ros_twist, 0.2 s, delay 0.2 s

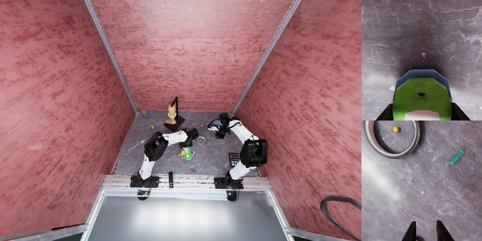R 327 -266 124, 11 8 -99, 83 -56 4, 23. L 281 6 36, 18 1 -98, 19 -98 2, 61. Camera -130 52 873, 64 0 -77, 1 -100 1

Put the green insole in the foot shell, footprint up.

right_twist: {linear: {x: 0.000, y: 0.000, z: 0.000}, angular: {x: 0.00, y: 0.00, z: 0.00}}
right_gripper: {position: 0.021}
left_twist: {linear: {x: -0.002, y: -0.002, z: 0.001}, angular: {x: 0.00, y: 0.00, z: 0.00}}
left_gripper: {position: 0.058}
